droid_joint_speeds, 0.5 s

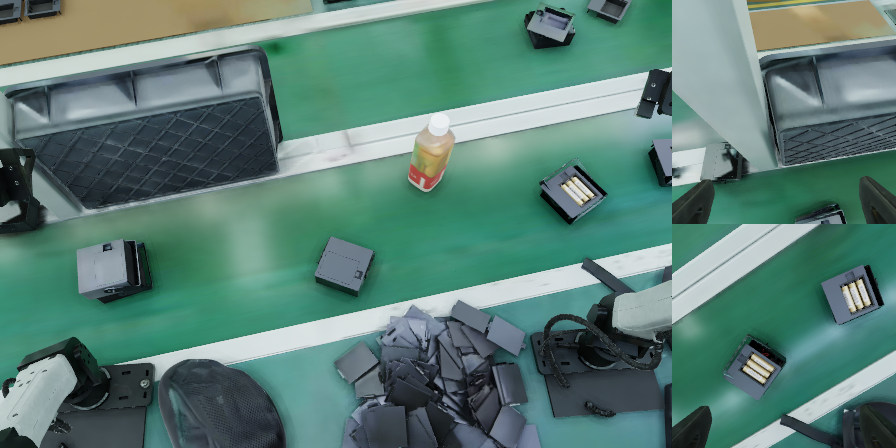R joints -19 83 90 -76 1 5, 292 -524 242, 33 -14 -93, -42 -91 -1, 94. L joints 19 51 64 -49 16 11, 269 463 298, 83 -1 -56, -1 -100 0, 94. Camera -148 7 884, 43 -1 -90, -7 -100 -2

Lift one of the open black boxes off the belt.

[-0.18, 0.33, 0.02, 0.17, 0.16, 0.50, 0.00, 0.00, 0.00, 0.00, 0.00, 0.00, 0.00, 0.00]
